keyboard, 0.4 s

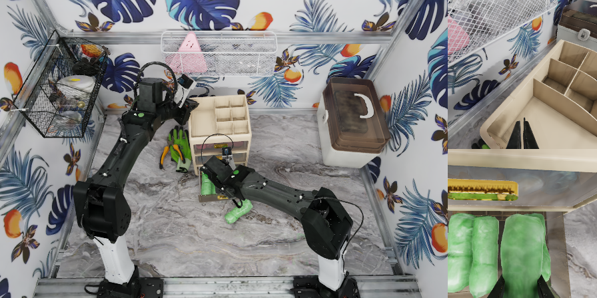R 31 837 434, 4 82 57, 99 -10 7, 28. L -93 649 615, 64 44 63, 69 4 -72, 5. Camera 944, 1 83 56, 100 -1 0

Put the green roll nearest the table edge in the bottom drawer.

R> f9 w1 x6
